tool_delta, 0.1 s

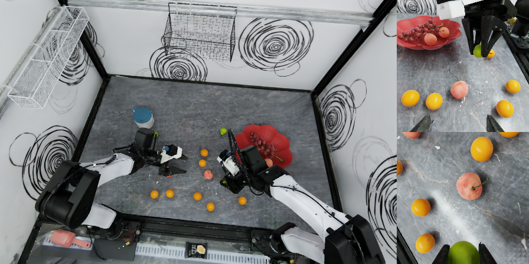R 120 810 225, -53 84 14, 69 33 64, 27. L -44 781 279, 94 34 -9, -8 -5 -100, 54. Camera 896, 2 88 48, 100 -2 0

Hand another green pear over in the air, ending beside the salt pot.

R547475507539507539487 L527488511500508505501
